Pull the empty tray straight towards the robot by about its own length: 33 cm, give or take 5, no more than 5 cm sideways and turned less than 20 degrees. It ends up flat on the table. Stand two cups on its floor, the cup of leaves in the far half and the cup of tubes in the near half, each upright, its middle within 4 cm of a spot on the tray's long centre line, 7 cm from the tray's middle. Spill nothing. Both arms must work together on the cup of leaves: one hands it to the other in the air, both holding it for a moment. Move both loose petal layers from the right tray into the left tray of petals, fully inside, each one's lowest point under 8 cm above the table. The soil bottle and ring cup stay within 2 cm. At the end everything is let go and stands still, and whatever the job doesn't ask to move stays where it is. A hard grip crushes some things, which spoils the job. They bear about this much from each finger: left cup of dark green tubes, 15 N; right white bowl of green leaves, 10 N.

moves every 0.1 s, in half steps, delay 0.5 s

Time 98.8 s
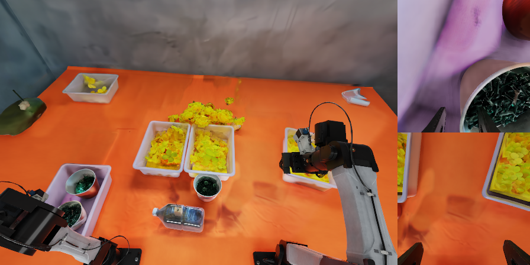C549 R589643334502590543600499499092 L363697302515596523590477536038

L484430493
L472412493502500510500
L472384497505502514500
L478364501505502514500
L481354517515498521540
L487358531525496527540
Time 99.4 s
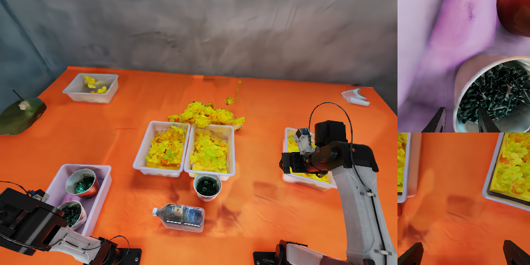C549 R589643334502590543600499499092 L365694302519596522589474537038

L498382534527494523533
L504400534525494519516
L503436524517496511507
L501458514510496508500
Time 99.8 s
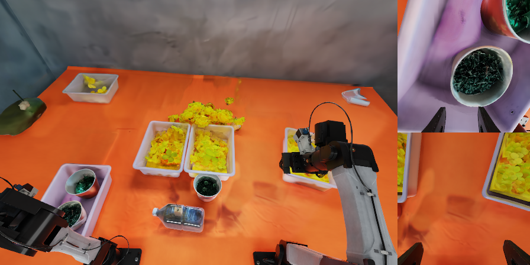C549 R589643334502590543600499499092 L364678301520595522589473537049

L500472508506498508500
L498474506504498508500
L498476506504498508500
L498476504504498508500
